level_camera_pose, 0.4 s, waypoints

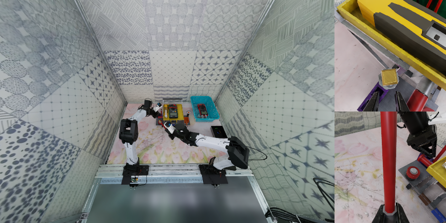R -6 710 379, -72 46 52, 55 -9 83, 14. L -85 769 599, 58 71 41, 60 -3 -80, 23. Camera 887, 0 77 63, 100 0 0
R499677345428546552555491583014 L479692400558571541560497420023

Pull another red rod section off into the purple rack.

R499677345428546552555491583000 L474680385565564542559492420034
